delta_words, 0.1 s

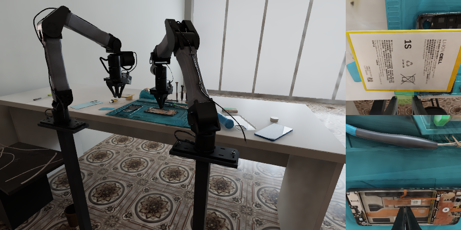R -58 285 916, -1 100 1, 92 1 -40, 3. L -282 236 937, 0 100 -1, 92 0 -39, 19. Camera 316, 0 34 94, 100 0 0

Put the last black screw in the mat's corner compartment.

R right 14 up 40 near 26 tipnear 1 cw 2 close 3 L right 12 down 2 near 4 tipaway 0 close 14
